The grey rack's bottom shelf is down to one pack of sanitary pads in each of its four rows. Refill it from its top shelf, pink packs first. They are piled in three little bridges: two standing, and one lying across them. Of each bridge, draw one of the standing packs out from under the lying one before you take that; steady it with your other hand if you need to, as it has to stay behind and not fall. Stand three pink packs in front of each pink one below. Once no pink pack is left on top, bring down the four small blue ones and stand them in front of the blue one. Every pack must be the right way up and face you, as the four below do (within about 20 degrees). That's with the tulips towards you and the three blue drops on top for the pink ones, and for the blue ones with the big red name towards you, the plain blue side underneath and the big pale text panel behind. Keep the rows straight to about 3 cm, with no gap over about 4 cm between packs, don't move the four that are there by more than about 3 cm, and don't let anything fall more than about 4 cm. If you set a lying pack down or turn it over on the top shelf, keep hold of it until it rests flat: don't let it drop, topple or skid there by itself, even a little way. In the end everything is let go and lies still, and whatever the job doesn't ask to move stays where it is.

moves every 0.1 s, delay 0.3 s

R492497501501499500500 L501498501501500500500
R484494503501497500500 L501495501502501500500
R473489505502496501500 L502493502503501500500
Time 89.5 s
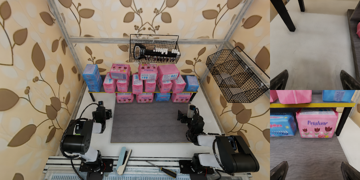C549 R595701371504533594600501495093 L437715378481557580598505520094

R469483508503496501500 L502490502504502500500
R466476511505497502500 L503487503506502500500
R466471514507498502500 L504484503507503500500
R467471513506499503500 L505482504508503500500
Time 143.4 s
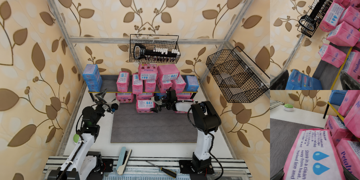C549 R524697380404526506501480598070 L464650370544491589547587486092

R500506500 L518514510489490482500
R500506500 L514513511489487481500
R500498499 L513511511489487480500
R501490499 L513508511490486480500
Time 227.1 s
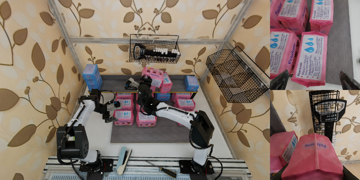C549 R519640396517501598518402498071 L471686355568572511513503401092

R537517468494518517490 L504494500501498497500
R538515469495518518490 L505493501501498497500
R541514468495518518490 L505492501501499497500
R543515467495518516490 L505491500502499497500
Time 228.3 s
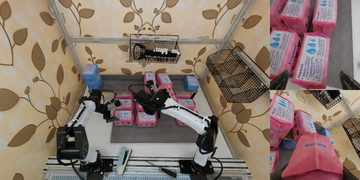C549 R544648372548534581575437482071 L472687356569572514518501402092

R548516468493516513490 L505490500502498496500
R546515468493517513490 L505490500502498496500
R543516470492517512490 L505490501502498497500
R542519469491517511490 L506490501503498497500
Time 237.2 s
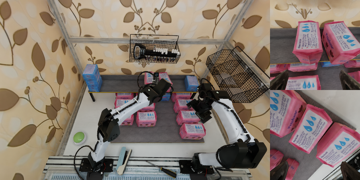C549 R595676349501599515551512415092 L534658392507553584600497494092

R502495506503500498500 L491497506503496502500
R501498504 L495498503502498501500
L498499501
hold
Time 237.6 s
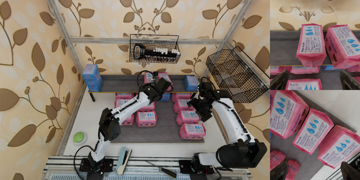C549 R596674351503598518551514415092 L532657395502552586600498498092

hold
hold
hold
hold
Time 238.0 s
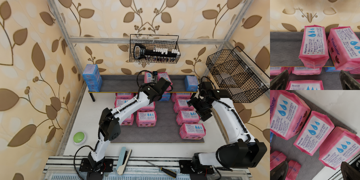C549 R597674351504598519551514415092 L531657396500550586600499500092

L500498499
L500497499
L500497499
L499499503
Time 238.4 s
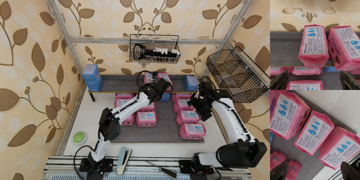C549 R597674351504598519551514415092 L531658396500550586600500500092

L498501506
L498502508
L500503506
L503504505
L505507505
L505509507
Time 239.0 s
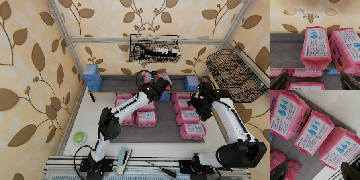C549 R597674351504598519551514415092 L529657398499550587600500501092

L505510508
L506510506
L507511504
L508511502498502501500
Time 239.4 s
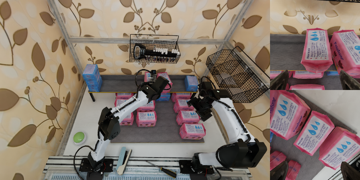C549 R597674351504598519551514415092 L528657399500549587600499501092

L508510502
L508509502
L508509502
L507507501
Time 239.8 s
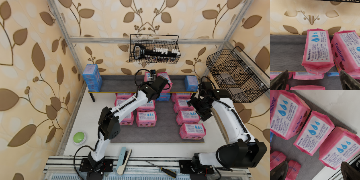C549 R597674351504598519551514415092 L528657400499549587600499501092

L505502500
L503496499
L502495499
L501497499
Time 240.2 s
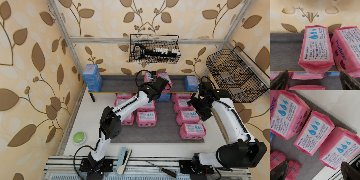C549 R597674351504598519551514415092 L529661401499551586600501500092

hold
hold
hold
L500502501
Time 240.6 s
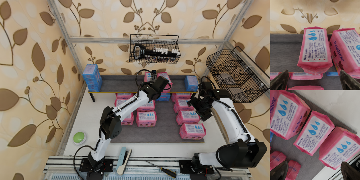C549 R597674351504598519551514415092 L530659401501550587600499500092

L500504502
L501505504
L502507505
L502506504
L501504504
L501500503
L500499503
L500499503
L500500503
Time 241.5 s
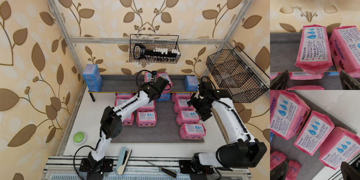C549 R597674351504598519551514415092 L531661401500551586600500499092

L500500503
L500500502
L499503508
L499506513
L499509518
L499512520
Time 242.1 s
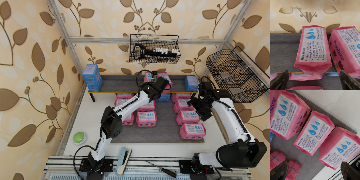C549 R597674351504598519551514415092 L531661402501550586600500499092

L500512521
L501511522
L502510521
L502509520
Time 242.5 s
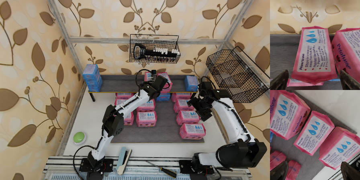C549 R597674351504598519551514415092 L530665407500551586600500500092

L501507515
L501505512
L501502506
L502499503
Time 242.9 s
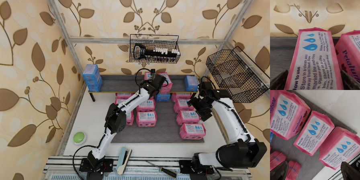C549 R597674351504598519551514415092 L530669415500551586600500500092

L501499501501501499460
L501499501501501499460
L500500500500501500460
L500500500500500499460
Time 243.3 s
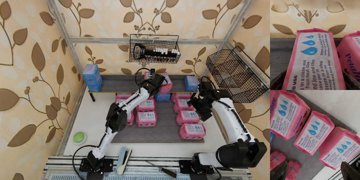C549 R597674351504598519551514415092 L531670417500550586600500500074

L500500500500500499460
L500500500500500499460
L500500500500500500460
L499495498
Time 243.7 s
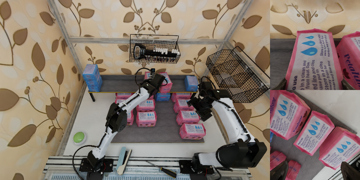C549 R597674351504598519551514415092 L531670417501551586600500499066

L499491497
L499484490
L499476483
L499477484
L496478486
L496478487
L496478487
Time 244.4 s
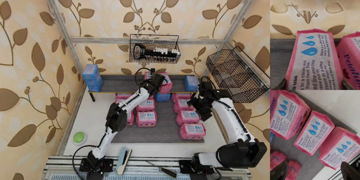C549 R597674351504598519551514415092 L531670417501551586600500499066

L496478487
L496478487
L497479489
L498480494502499498490
L498483499503498497490
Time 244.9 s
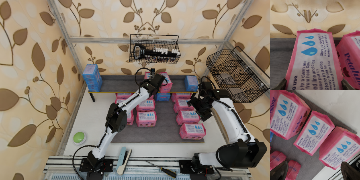C549 R597674351504598519551514415092 L530669415500552586600501499066

L498488503504498497490
L498494503503498498490
L499498503
L500500504
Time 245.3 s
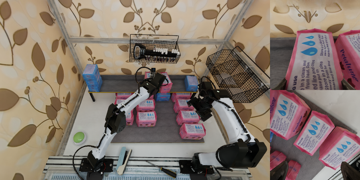C549 R597674351504598519551514415092 L530665412501553585600501498066

L501501503
L501502503
L501503502
L501504501
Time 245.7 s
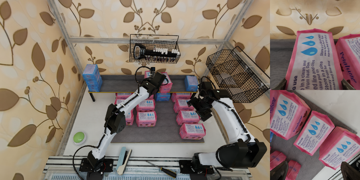C549 R597674351504598519551514415092 L530663413500551586600500500066

L501505500
L500505500
L500505500
L500505500
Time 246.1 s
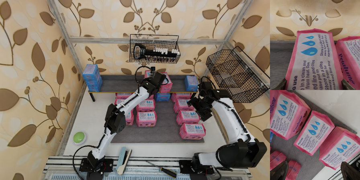C549 R597674351504598519551514415092 L530663413501550587600499500066

L500504500
L500504500
L500503500
L500503500
R499499502501499500500 L500501491
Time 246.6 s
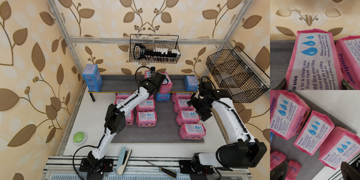C549 R597674351504598519551514415092 L530663413501550587600499500066

R497499504501498499500 L500499483
R495498506502496499500 L495492472499504500490
R495497508503495498500 L494478464501508498490
R496495511504494498500 L489470459503513495490
R496493513505493497500 L489471460505517494490
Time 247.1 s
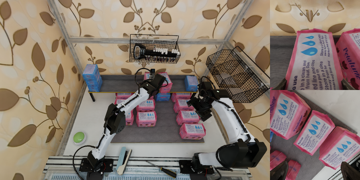C549 R596674351504598519552514416092 L529668411499553585600502500066

R495492515506492497500 L491478462505520494490
R494490517507492496500 L494484465505523494490
R495489518508492496500 L495490467504525495490
R496488519508492495500 L495492467504527495490
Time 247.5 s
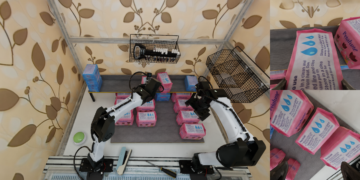C549 R594674353503598520557514419092 L522664397507553584600501491066

R497488519508492495500 L493491468504527495490
R497488520508492495500 L492490468504527495490
R497488520509491495500 L493491467505528495490
R497488520509491494500 L494493465505529495490
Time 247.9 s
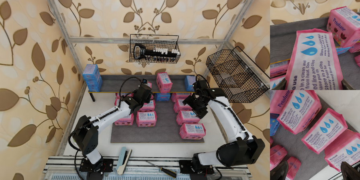C549 R590673356503597523563517424092 L516664384525553581596499471066

R496488519509491494500 L494495464504530495490
R496487520509492495500 L494495463504530495490
R496487521509492495500 L495495462504530495490
R496487521509492495500 L495496460505531496490
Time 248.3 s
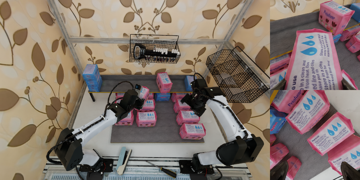C549 R588672359503596528570518431092 L507665372543551574587496452067

R496487521509492495500 L495498459504532496490
R496486521509492495500 L494501457503532497490
R496486521509492495500 L493505454502532497490
R495485521510491495500 L493508451501533498490
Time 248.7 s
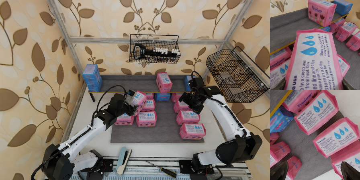C549 R585671362502595532576519438092 L500665362560548564575494434068

R495486521510491495500 L493510450500532498490
R495486521510492495500 L493511450500532498490
R495485522510492495500 L494513451499532497490
R495485522510492495500 L494514451499531497490
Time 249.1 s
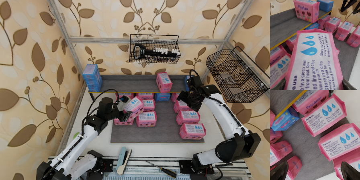C549 R583670366502594535581519445092 L493666352573545552560496420069

R495484523510492495500 L495515453498530496490
R495484522510492495500 L495515453498529496490
R494484522510492495500 L494517455497527495490
R494484522510492496500 L494519458496526495490
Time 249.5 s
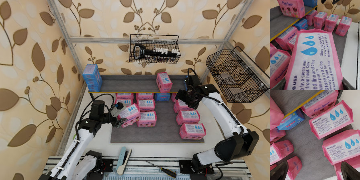C549 R581669369501592539586519453092 L487670343581545537543499410069

R494484522511492496500 L494521463496523494490
R494484523511492496500 L495520467496522494490
R494483523511491496500 L495520474498519493490
R493483523511491496500 L496522479498517493490
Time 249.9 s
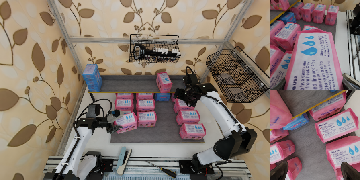C549 R578667373500591542590518461092 L482678335584550522525500403069

R494483522510492496500 L497522486498514492490
R494483520510493497500 L499520489497511492490
R495484519510494497500 L500516491497508492490
R496484517509495498500 L502512493496505492490
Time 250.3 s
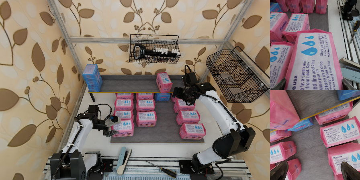C549 R576666376498589546594517470092 L477688331584554509510502400069

R496485516509496498500 L503509495496503492490
R496485516508496499500 L504507496494502492490
R497486515508497499500 L505505495493501492490
R497486514508498499500 L505502494492500492490
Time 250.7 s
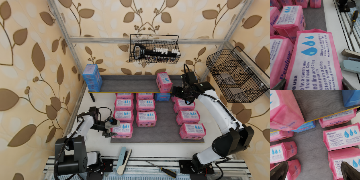C549 R574665378497587549596516476092 L475697332583555504501505400069

R497486514508498499500 L506501493492499491490
R496485514508497499500 L506501494491499491490
R497485515508497499500 L506502494490499491490
R497485515508497499500 L506502494490499491490
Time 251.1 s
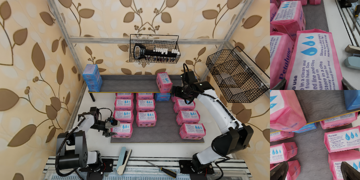C549 R574665379497587550596516479092 L474699333583556504499508400068

R497485514508498500500 L505501493491499492490
R498486513507499500500 L505501492491500493490
R498486512507499500500 L505500492492500493490
R498486512507499500500 L505500492492500493490
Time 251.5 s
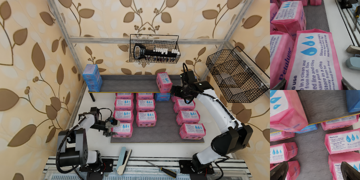C549 R573665380497586550597515481092 L475700334584554503500507400068

R498487511507499500500 L504500491492500494490
R499488510506500500500 L504500491492500494490
R500492507504500500500 L504499491492500495490
R501496504 L503499491493500496490
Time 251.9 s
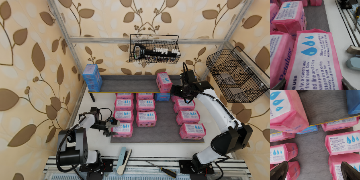C549 R573663382496585553597515483092 L475700334585553503500506400069

R501499501 L503498492494500497490
L502497493495500497490
L502497495496499498490
L501496499
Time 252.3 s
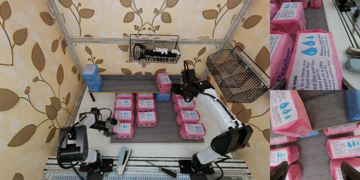C549 R572661384495583556597516484092 L475701334586551501500503400069

L501496501
L501496502
L501496503
L501496503
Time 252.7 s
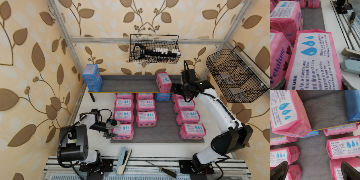C549 R572661384496583556597516484092 L476701331587550499499499400068

L501496503
L501497503
L501497503
L501498503
